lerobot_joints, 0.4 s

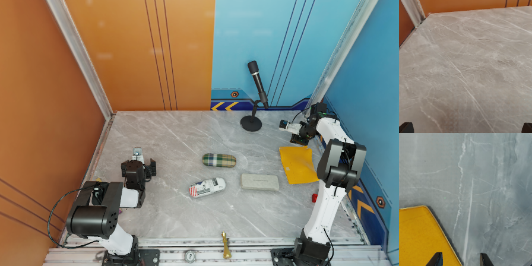R joints -16 127 106 -48 -13 -79, 505 -407 72, 40 12 -91, 84 -44 31, 34. L joints -2 91 20 47 -13 3, 379 327 66, 90 20 -39, 15 -98 -14, 93. Camera -143 56 873, 65 0 -76, -1 -100 0
{"right_j1.pos": -16.4, "right_j2.pos": 127.3, "right_j3.pos": 106.2, "right_j4.pos": -47.9, "right_j5.pos": -13.2, "right_j6.pos": -79.0, "right_grip.pos": 37, "left_j1.pos": -2.5, "left_j2.pos": 91.5, "left_j3.pos": 20.3, "left_j4.pos": 47.1, "left_j5.pos": -13.4, "left_j6.pos": 2.6, "left_grip.pos": 100}

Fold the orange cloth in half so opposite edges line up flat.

{"right_j1.pos": -14.3, "right_j2.pos": 140.6, "right_j3.pos": 127.7, "right_j4.pos": -69.6, "right_j5.pos": -4.8, "right_j6.pos": -94.2, "right_grip.pos": 36, "left_j1.pos": -2.5, "left_j2.pos": 91.5, "left_j3.pos": 20.3, "left_j4.pos": 47.1, "left_j5.pos": -13.4, "left_j6.pos": 2.6, "left_grip.pos": 100}
